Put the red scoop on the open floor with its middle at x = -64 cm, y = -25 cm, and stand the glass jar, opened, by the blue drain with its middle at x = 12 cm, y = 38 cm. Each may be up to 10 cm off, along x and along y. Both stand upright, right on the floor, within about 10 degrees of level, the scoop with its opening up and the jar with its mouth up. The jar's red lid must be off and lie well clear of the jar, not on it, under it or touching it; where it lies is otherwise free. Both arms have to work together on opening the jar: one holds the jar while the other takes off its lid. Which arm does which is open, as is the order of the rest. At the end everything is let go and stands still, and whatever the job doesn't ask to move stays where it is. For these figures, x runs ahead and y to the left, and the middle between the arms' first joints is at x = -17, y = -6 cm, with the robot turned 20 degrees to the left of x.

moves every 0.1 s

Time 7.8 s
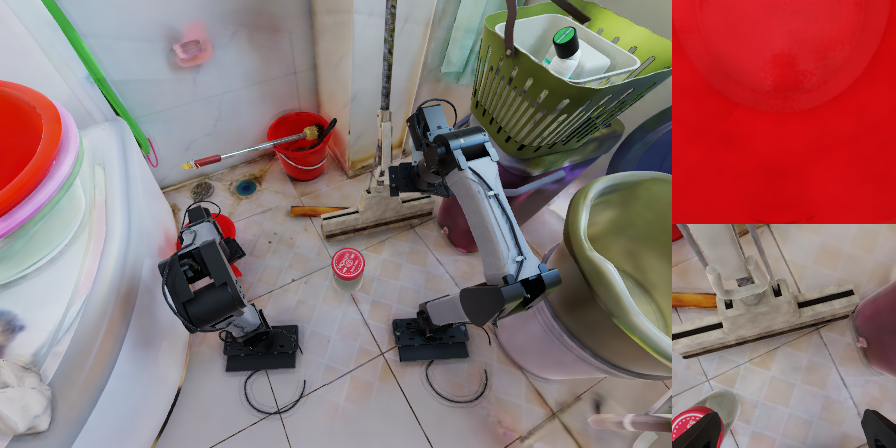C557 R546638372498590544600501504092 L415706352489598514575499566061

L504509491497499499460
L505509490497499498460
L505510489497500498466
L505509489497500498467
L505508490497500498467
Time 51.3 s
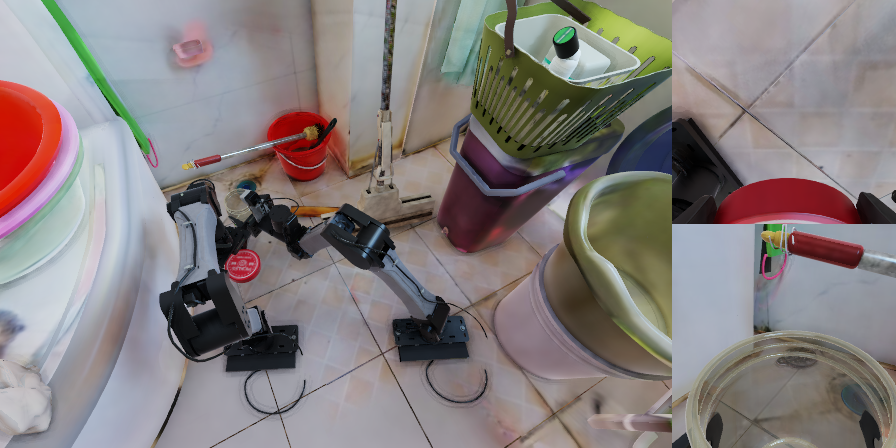C557 R423681390415500553553500585090 L431679339502600496534503594087

R491532523496502494490 L495537508504511502490
R490533522497502495490 L496543508503510502490
R493535516497501495490 L496544510504510502490
R497537511496501494490 L495543512505510502490
R500535508496501494490 L494541512504510502490
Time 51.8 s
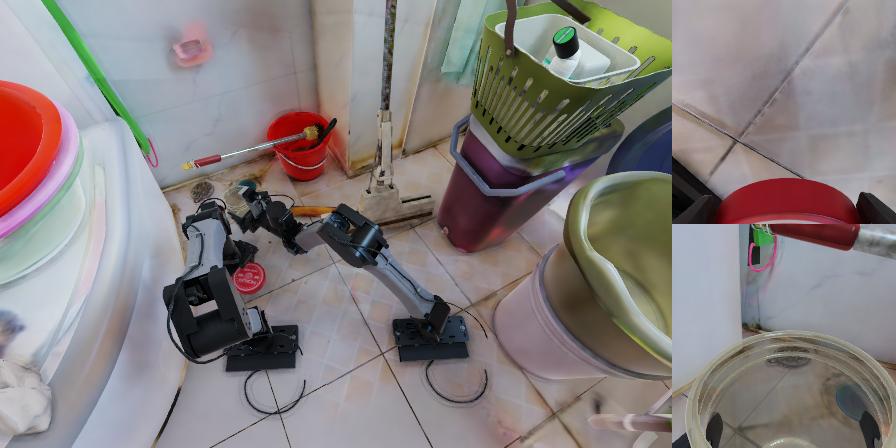C557 R420685396416502554554500584090 L431695338502600497545502589087

R500530507497500495490 L495531512504508502490
R500526507498500496490 L495528512503507501490
R500524506498500497490 L496524510503506501490
R501524505498500497490 L497525508501505501490
R501523505498500497490 L498522506501504501490
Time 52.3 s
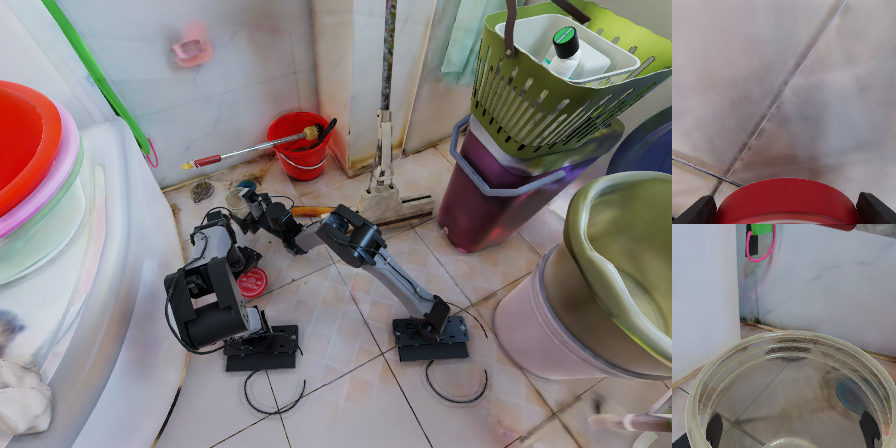C557 R420688396416503554554500584090 L431705339501600499551500586087

R501522504498500497490 L498519506501504501490
R501521504498500497490 L499514505501503500490
R501520505498500497490 L499512505
R501520505498500497490 L499513504
R501520505498500497490 L500514502
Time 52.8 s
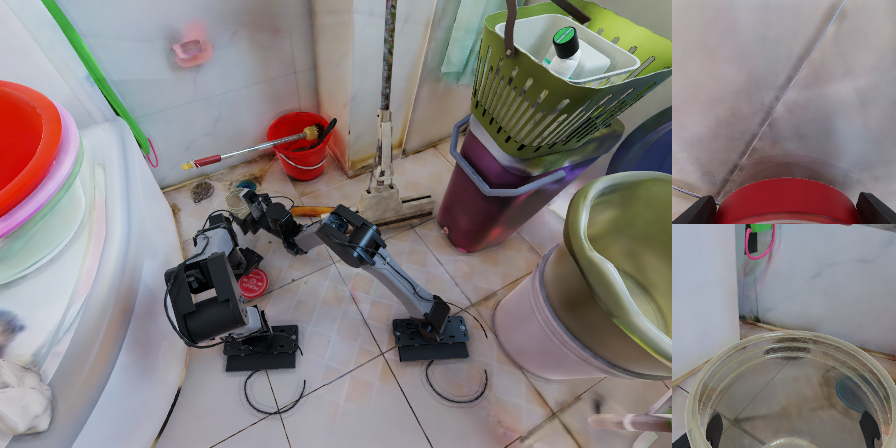C557 R420689397416504555555500584090 L430709340501600500553499585087

R501519504498500497490 L500514501499502500490
R501513502 L500512501
R499505500 L500511502
R499502499 L500509502
R499502499 L500507501
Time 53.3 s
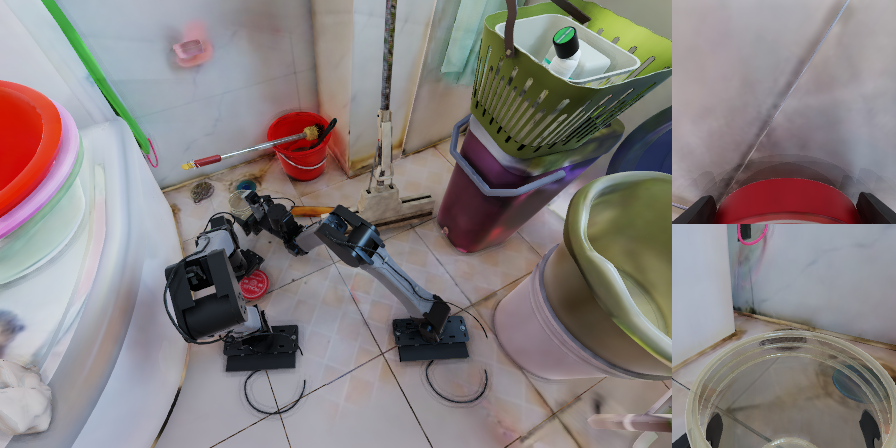C557 R421693398417506555555500583090 L430711341500600501554499584087

R499501499 L501506501
R499502499 L501506500
R499501499 L501506500
R500502499 L501505499
R500502499 L500503500
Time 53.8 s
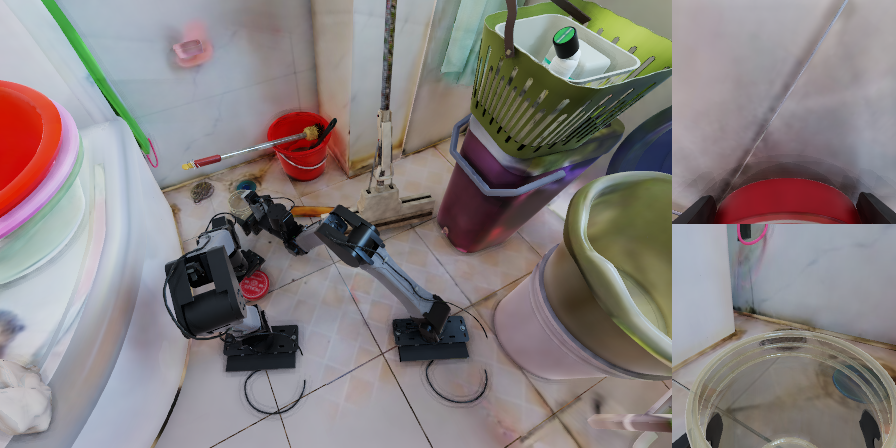C557 R420693398417506555555500583090 L431712341501600500555500584087

R500502499
R500502498
R500502499
hold
R500502499
R500501499
hold
R500501499
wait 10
R500501499500500500514 L500500500500500500514
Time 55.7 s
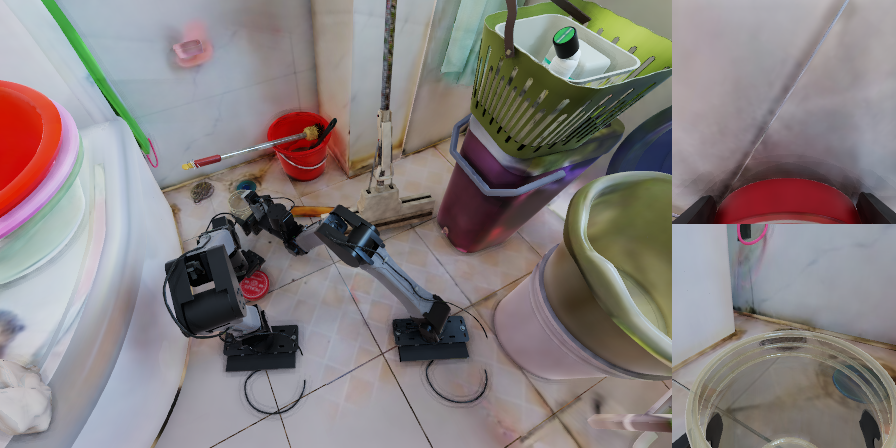C557 R420693398417506555555500583090 L430712341501600500555500584087

L500500500500500500506
L500500500500500500505
R501502500
R500503500
R500503500
R500503500
R501503500
R503503498 L498500501
R505502497 L496499502
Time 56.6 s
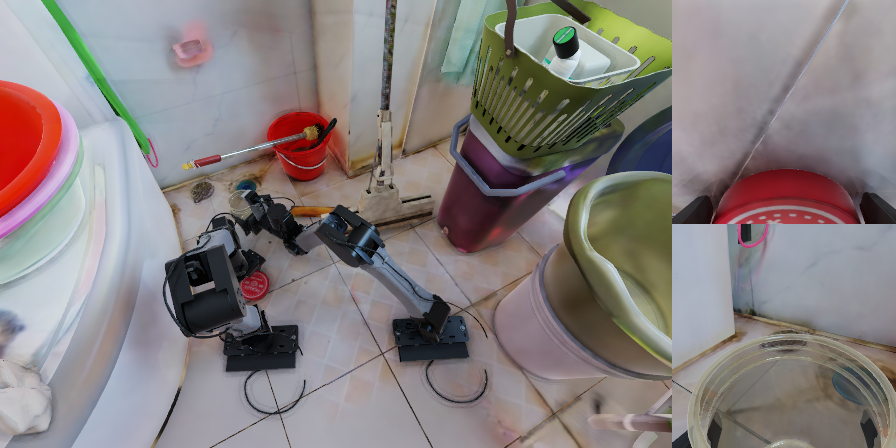C557 R420692398417505555555500583091 L430713341501600499555500584091

R511502493 L493495504
R516501490 L490489508
R521491487 L489473509
R522473487502500503500 L491462507
R516459491504500506500 L495466502
